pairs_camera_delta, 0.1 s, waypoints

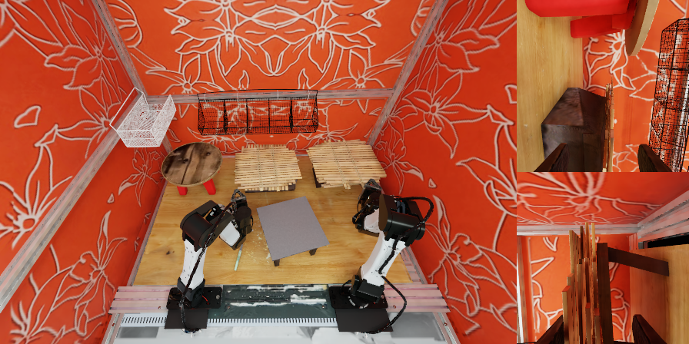R 523 60 979, 39 -65 66, 0 71 70, 52. L -99 110 978, -24 -67 70, -5 -71 -70, 57. Camera 909, -3 -66 -75

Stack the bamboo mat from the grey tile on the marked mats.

R: position x=-3 y=+10 z=+11 rotation rx=-4.1 ry=-0.5 rz=+1.0 grip=+12 | L: position x=+0 y=+0 z=+0 rotation rx=+0.0 ry=-0.4 rz=-0.6 grip=-1
